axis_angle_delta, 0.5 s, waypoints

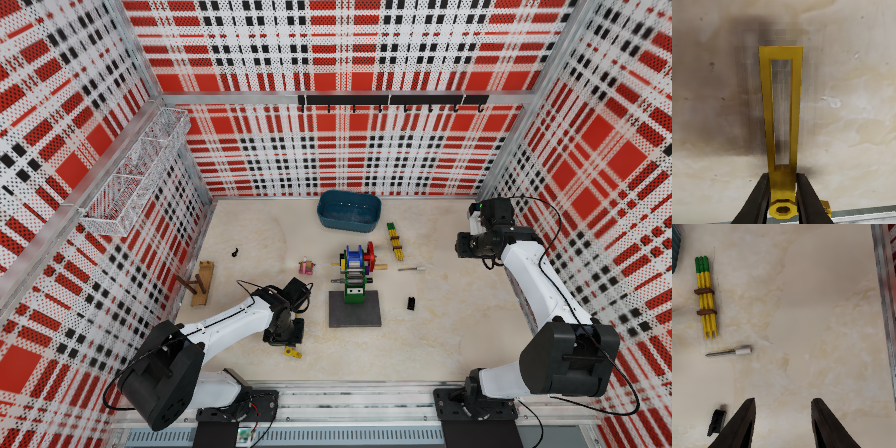R 365 -326 195, 52 -1 -85, -5 -100 -2, 39. L 156 184 36, 1 -4 -100, -6 -100 4, 18. Camera -125 52 895, 64 0 -77, -1 -100 0

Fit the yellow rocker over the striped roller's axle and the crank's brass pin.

right position: 0.0 0.0 0.0; rotation: -0.86 -0.48 -0.16 0.6; gripper: 3.9
left position: 4.2 -1.8 3.6; rotation: -0.94 -0.18 0.30 31.6; gripper: 0.4
